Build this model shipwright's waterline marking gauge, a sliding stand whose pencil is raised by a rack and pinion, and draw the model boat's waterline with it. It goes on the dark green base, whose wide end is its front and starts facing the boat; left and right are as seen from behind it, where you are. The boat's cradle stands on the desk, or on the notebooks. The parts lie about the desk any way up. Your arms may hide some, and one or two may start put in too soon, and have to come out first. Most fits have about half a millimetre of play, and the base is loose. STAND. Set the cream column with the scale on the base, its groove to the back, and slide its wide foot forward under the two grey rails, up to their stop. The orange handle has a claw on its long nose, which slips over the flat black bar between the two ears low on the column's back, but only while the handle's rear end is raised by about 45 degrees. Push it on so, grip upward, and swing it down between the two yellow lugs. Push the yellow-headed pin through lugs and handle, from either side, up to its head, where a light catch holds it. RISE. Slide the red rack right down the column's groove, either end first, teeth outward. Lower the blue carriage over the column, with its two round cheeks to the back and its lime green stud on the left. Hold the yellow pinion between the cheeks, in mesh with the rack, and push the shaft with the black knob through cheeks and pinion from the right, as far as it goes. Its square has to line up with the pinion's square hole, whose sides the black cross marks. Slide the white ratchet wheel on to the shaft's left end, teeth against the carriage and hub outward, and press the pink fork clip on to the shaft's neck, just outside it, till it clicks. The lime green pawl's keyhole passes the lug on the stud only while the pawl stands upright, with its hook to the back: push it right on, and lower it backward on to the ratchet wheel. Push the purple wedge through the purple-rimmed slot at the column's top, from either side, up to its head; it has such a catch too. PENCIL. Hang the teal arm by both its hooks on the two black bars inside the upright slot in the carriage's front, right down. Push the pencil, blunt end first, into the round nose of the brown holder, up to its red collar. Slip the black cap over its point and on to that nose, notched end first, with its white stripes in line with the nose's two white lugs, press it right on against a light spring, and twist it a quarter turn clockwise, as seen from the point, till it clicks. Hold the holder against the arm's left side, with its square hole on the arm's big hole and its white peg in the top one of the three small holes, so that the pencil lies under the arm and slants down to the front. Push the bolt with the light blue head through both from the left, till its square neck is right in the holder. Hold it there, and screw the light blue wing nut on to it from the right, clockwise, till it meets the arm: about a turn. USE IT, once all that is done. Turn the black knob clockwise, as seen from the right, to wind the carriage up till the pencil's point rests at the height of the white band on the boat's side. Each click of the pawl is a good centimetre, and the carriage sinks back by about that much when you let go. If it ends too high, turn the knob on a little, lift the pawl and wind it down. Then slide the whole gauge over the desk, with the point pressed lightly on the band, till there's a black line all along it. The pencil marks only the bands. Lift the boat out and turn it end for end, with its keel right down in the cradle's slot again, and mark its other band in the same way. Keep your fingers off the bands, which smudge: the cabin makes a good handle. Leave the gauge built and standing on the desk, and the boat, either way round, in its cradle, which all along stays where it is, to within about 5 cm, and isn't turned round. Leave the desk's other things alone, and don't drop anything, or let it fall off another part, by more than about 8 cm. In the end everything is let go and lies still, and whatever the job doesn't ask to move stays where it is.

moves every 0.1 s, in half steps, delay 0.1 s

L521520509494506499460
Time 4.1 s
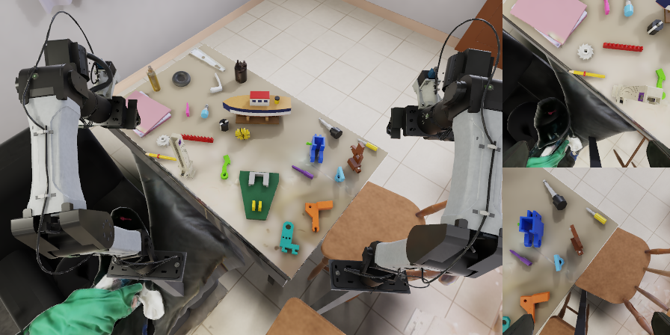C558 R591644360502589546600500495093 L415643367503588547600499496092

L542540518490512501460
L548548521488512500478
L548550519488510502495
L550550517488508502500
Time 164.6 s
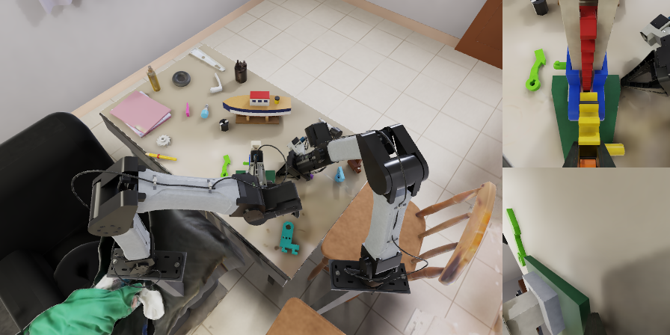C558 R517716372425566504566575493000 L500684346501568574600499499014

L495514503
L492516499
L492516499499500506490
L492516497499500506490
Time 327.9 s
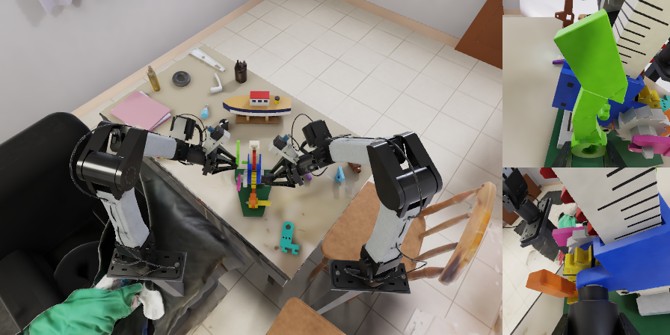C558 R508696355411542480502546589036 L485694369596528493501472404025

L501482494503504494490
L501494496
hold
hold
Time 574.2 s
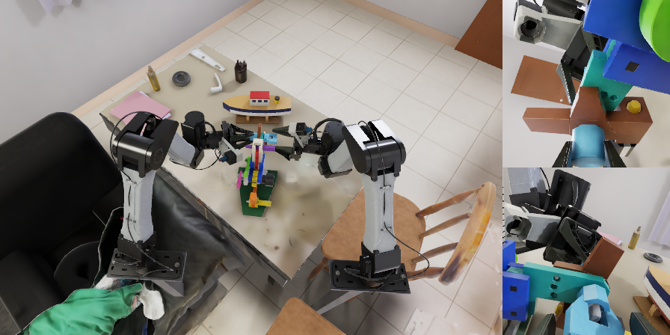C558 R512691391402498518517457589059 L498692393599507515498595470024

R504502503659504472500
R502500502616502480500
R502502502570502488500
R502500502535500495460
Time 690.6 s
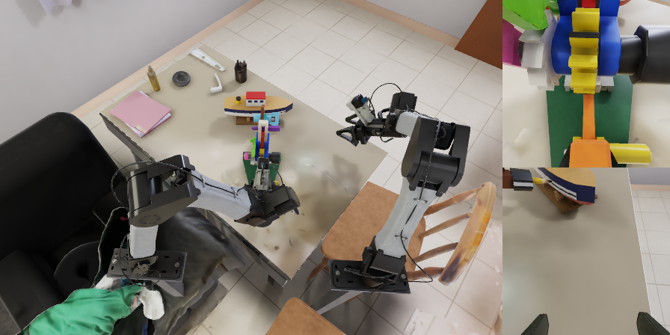C558 R572697409430553548557501582070 L503704361501550587600502498018

L467496508500494498490
L469496508501494496490
L469496508501494496490
L469496508498494498490
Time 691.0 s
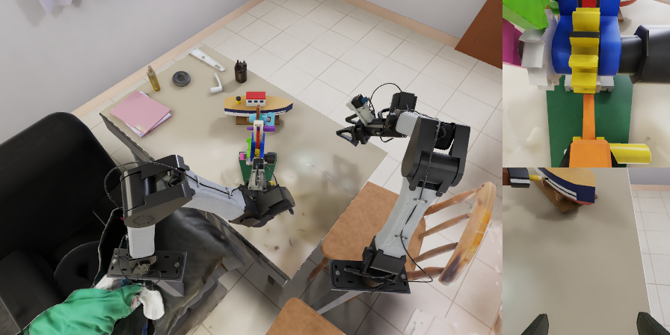C558 R572697409430553548557501582070 L500704361501549587600501498018

L469496508
L469496508
L469496508
L469496508
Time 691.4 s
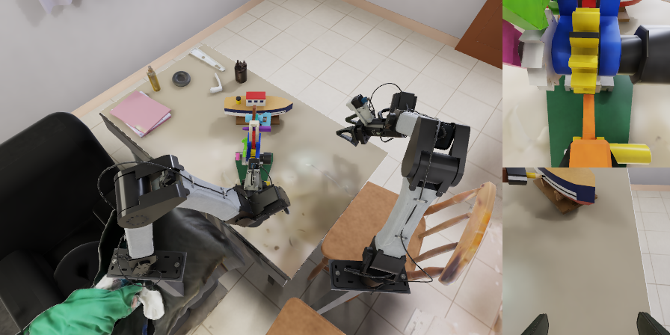C558 R572697409430553548557501582070 L497704361501550587600502498017

L469496508
L469496508
L469496508
L471496508
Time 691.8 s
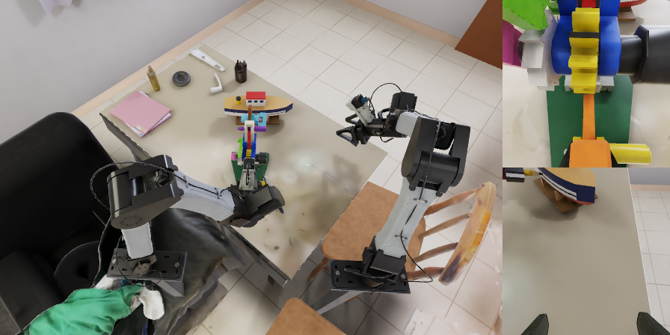C558 R572697409430553548557501582070 L493704361500550587600502499017

L477496507
L479496507
L477496507
L479496507
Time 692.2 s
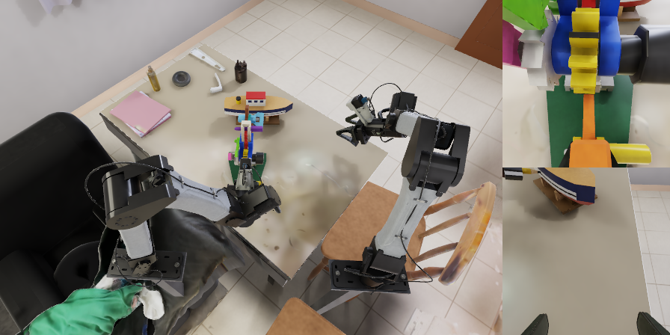C558 R572697409430553548557501582070 L491704361500550587600502499017

L477496507
L475496507
L477496507
L483496508
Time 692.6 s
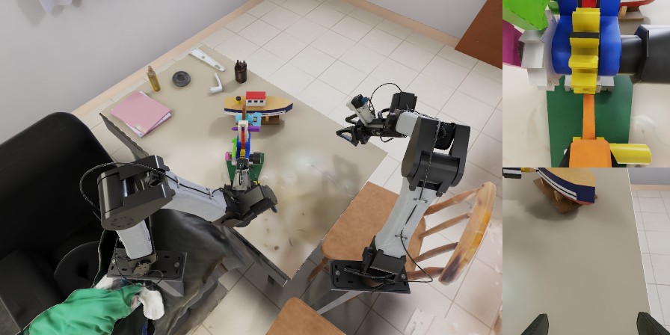C558 R572697409430553548557501582070 L489704361500550587600502499017

L489496507
L489496507
L491496507
L489496507
L491496507
L493496507
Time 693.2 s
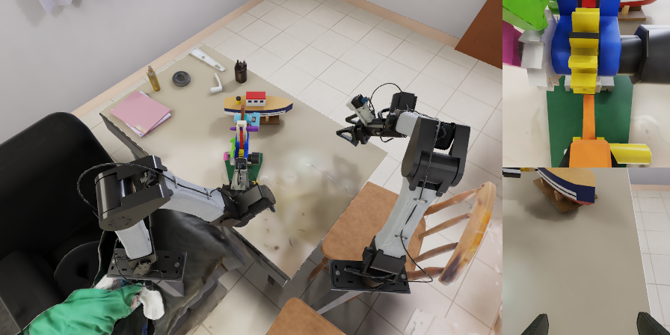C558 R572697409430553548557501582070 L488704361500550587600502499017

L495496507
L495496505
L495498505
L495496505
L495496505
L495496505
L495496505
L495496505
L495496505
L495496505
L495498503
L496500501500498500490
L495498505
L493498507502498498490
L491496509
L488496511502496500490
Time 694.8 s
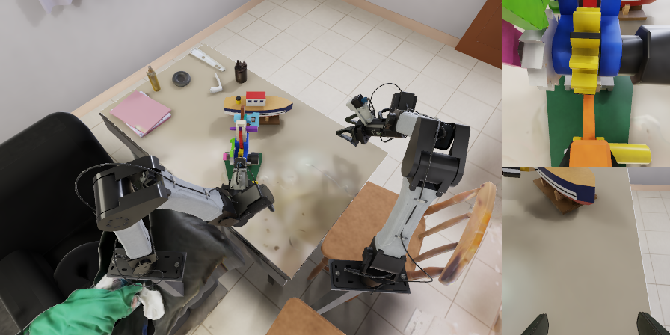C558 R572697409430553548557501582070 L488704361501551586600501498017

L486496510
L484496512502494498490
L478496511502494498490
L476498511504494501490
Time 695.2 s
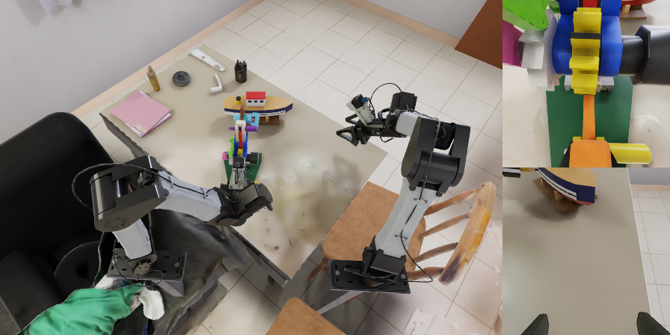C558 R572697409430553548557501582070 L487704361502551586600501497017

L474498511504494501490
L472498510504492501490
L470498512504492501490
L470496512504492501490
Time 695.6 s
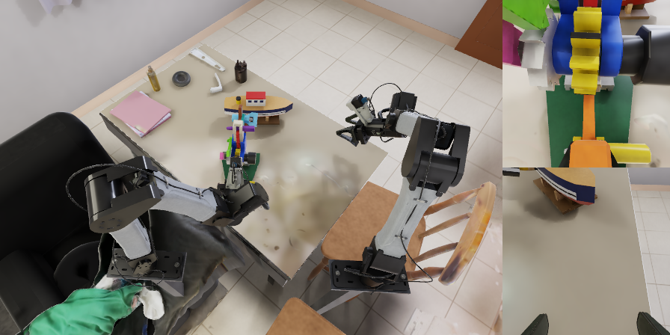C558 R572697409430553548557501582070 L485704361502551586600501497017

L470498512504492501490
L470498512504492501490
L470498512504492501490
L468498512504490501490
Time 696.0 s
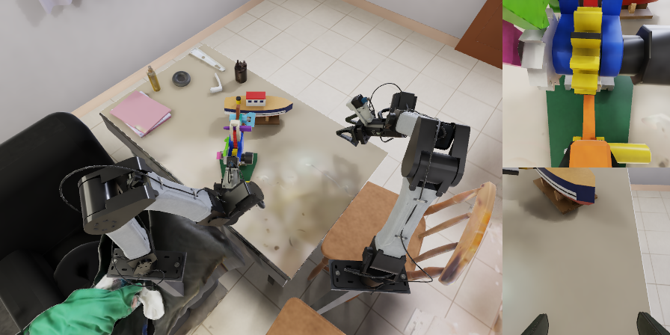C558 R572697409430553548557501582070 L483704361503552586600501496018

L468498512506490501490
L468498512506490501490
L466498511506490501490
L466496513504490501490
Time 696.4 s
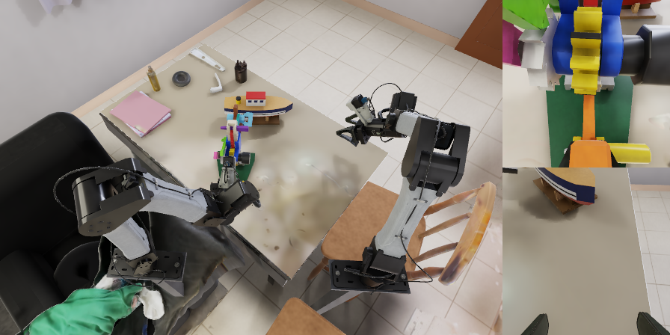C558 R572697409430553548557501582070 L480704362504552586600501495018

L466496513504490501490
L468496514506490501490
L468498514506488501490
L466498513506488501490
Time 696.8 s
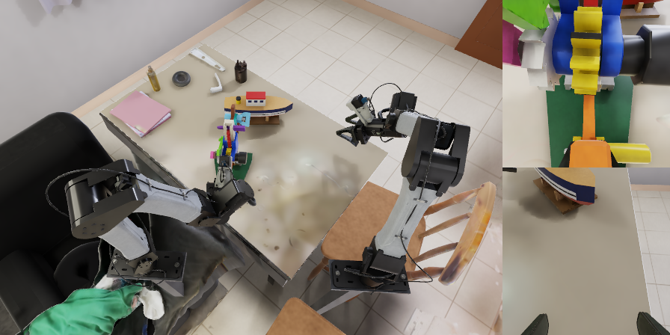C558 R572697409430553548557501582070 L478704362505552585600501494018

L464498515506486501490
L462498515506486501490
L462496515506486501490
L462496515506486501490
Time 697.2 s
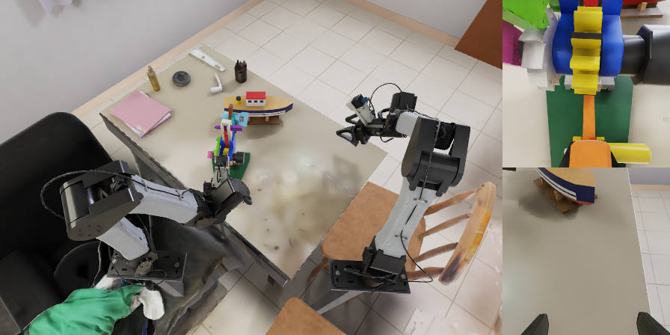C558 R572697409430553548557501582070 L475704362505552585600501494018

L464496515506486501490
L466496515506488501490
L466496515506488501490
L464496515506488501490
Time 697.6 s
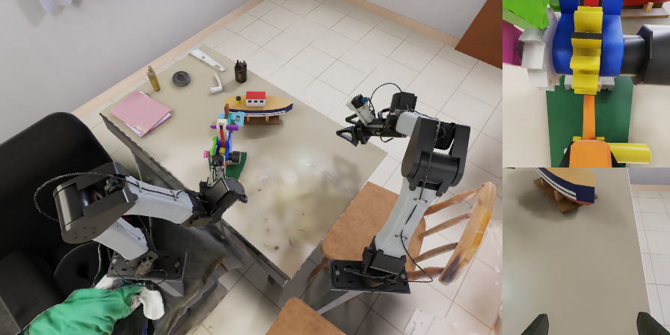C558 R572697409430553548557501582070 L472704363505552585600500494018

L464496515506488501490
L466496515506488501490
L466496513506486501490
L468496510506486501490
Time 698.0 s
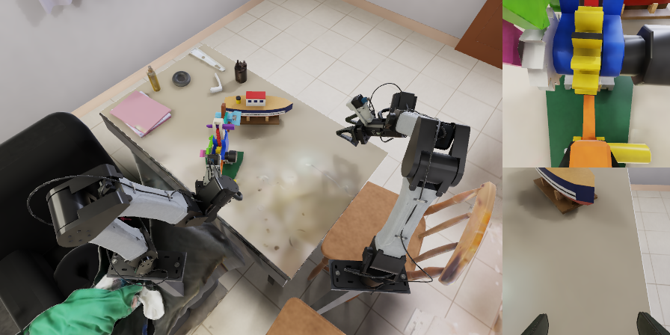C558 R572697409430553548557501582070 L470704363505552585600500495018

L474498498508488501490
L484500486508490501490
L497500475506494501490
L512498469
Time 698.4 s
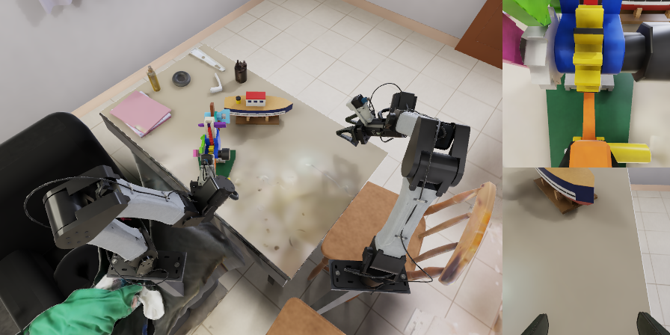C558 R572697409430553548557501582070 L464704363497550587600502502018

L524498471503504496490
L530498472503508496490
L536500471503510496490
L541500469502512498490
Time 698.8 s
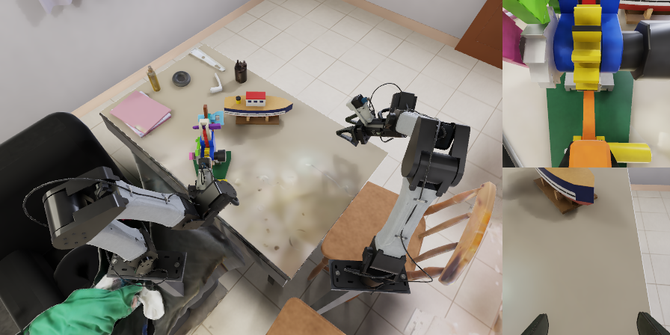C558 R572697409430553548557501582070 L463704361494549587600502506018

L543500470500512498490
L542500475501512496490
L543500482499514496490
L542500486498514498490
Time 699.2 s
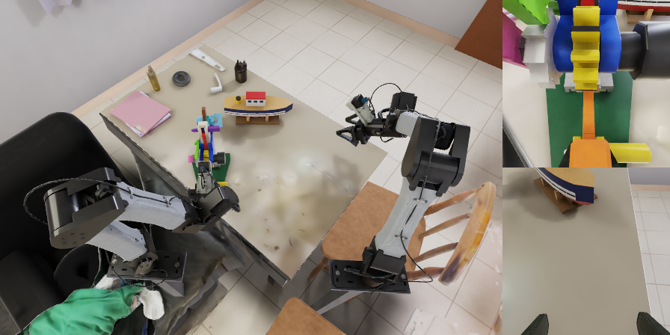C558 R572697409430553548557501582070 L463704359493548588600502507018

L542500486498514498490
L542500486498514498490
L542500486498514498490
L542500488496514497490
L538500491495514495490
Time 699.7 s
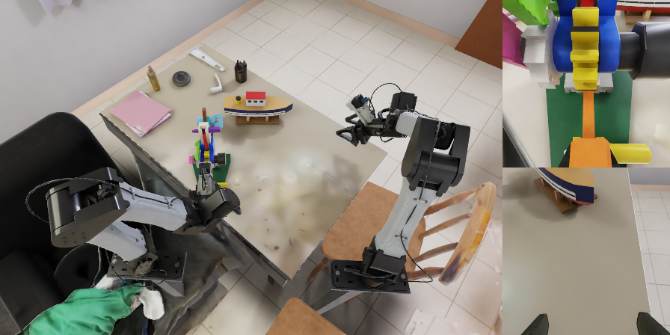C558 R572697409430553548557501582070 L464704358493546588600503506018

L533500494495512495490
L527500498495510495490
L524500499495508495490
L520500499495508495490
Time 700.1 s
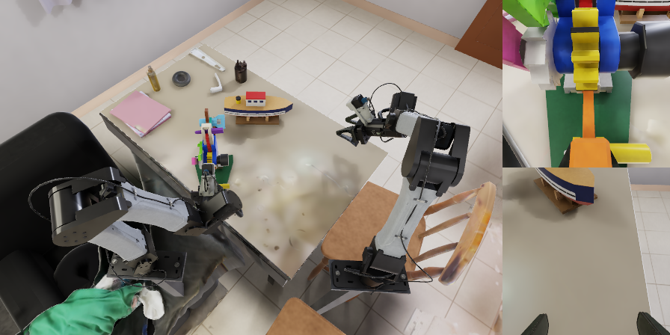C558 R572697409430553548557501582070 L466704358495546588600503504018

L516500498497506495490
L512500500498504498490
L506500499
L504500501
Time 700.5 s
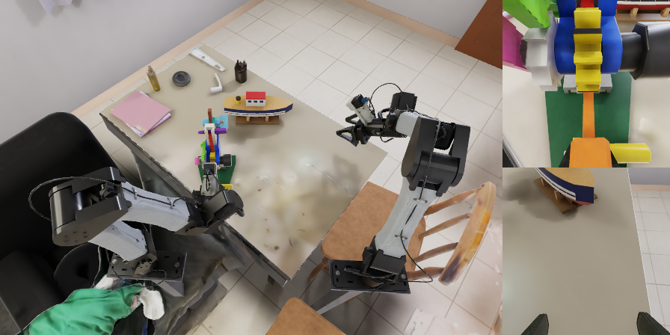C558 R572697409430553548557501582070 L468704357497547588600502502018

hold
hold
hold
hold
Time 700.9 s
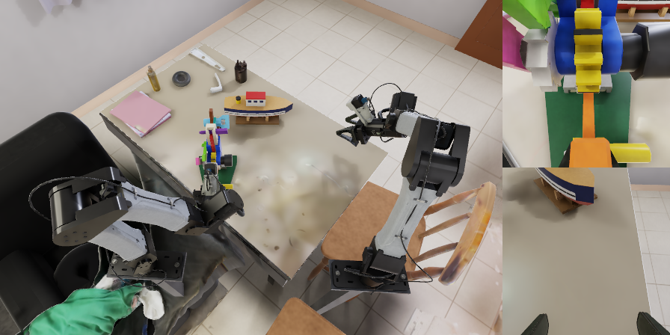C558 R572697409430553548557501582070 L468704357498548588600502502018

hold
L500500500500500500529
L500500500500500500529
L494502499500500500521
L476508501501494506500
L474508500501494506500
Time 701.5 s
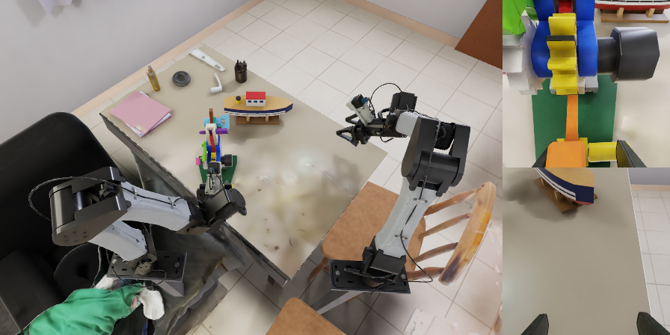C558 R572697409430553548557501582070 L471703357502548587600499498045

L474508498501494504500
L476508499501494504500
L480506499501494504500
L484492484502494502500
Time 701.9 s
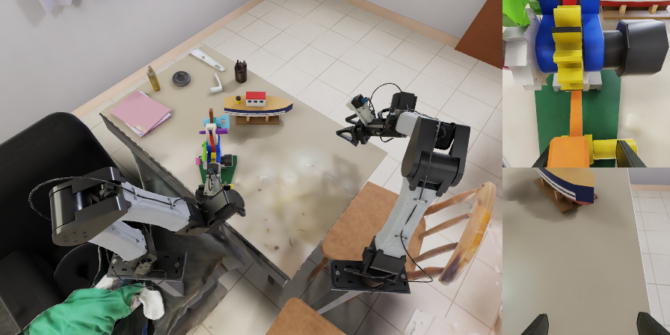C558 R572697409430553548557501582070 L470704357501549587600500499045

L486484468502494502500
L500470460505496495500
L511460461506494487500
L521446467506494483500
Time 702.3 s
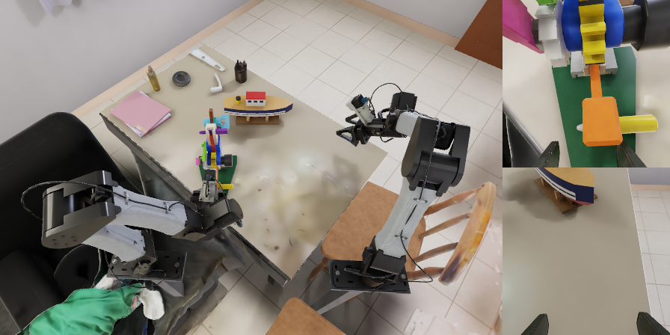C558 R572697409430553548557501582070 L465704350495551586599512498045

L526436471507494477500
L526428475510494475500
L524424475507494477500
L524442485507494477500
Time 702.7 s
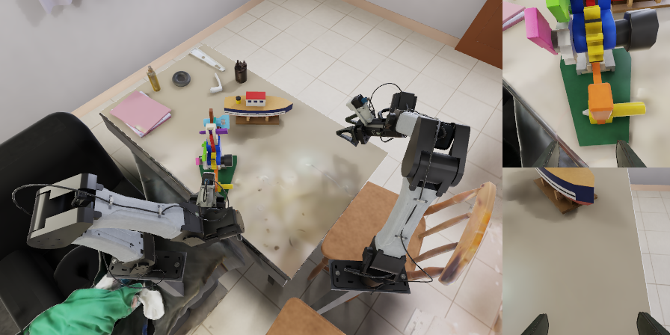C558 R572697409430553548557501582070 L465696344495550586599512499045

L525460495505494477500
L518478500504496482500
L516482500504498488500
L516482500503498490500
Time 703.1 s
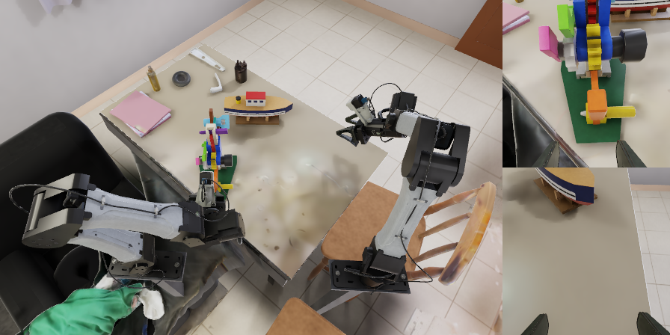C558 R572697409430553548557501582070 L466693344496549587600506501045

L518482500503498490500
L514486500503500492500
L508492501
hold
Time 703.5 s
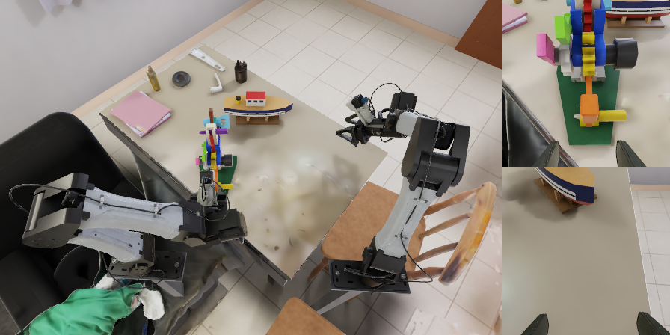C558 R572697409430553548557501582070 L468691344498548588600502502045

hold
hold
hold
hold
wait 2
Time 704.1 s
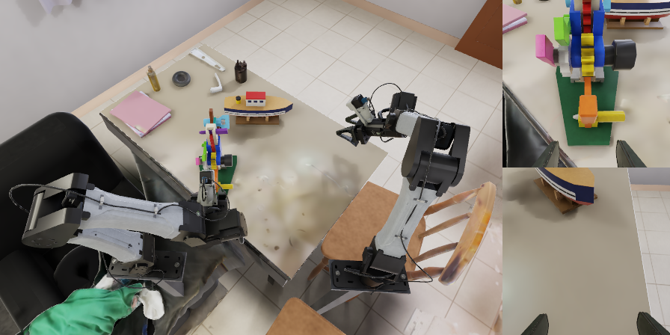C558 R572697409430553548557501582070 L468691344498548588600501502045

hold
hold
hold
hold
hold
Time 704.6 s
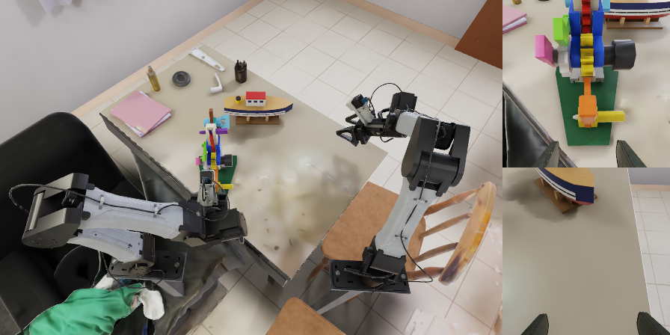C558 R572697409430553548557501582070 L468691344498548588600502501045

done
